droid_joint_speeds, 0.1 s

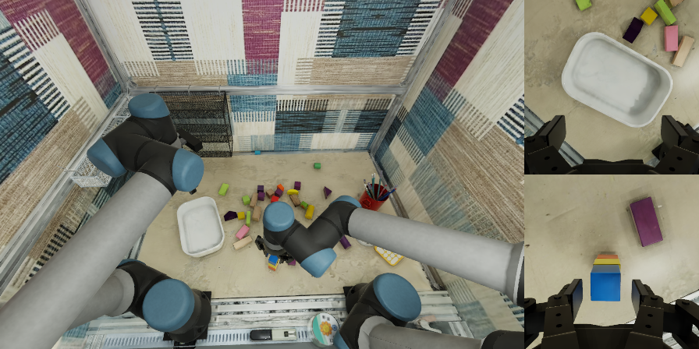R joints -138 -104 138 -124 -90 70, 149 11 110, 0 -1 -100, -46 -89 1, 44. L joints -205 -117 116 -88 -91 17, 322 298 307, -1 -1 -100, -68 -74 1, 85. Camera -114 59 877, 63 -2 -77, -3 -100 0

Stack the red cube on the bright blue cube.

[0.01, -0.03, -0.02, 0.05, 0.00, 0.01, 0.48, 0.00, 0.00, 0.00, 0.00, 0.00, 0.00, 0.00]
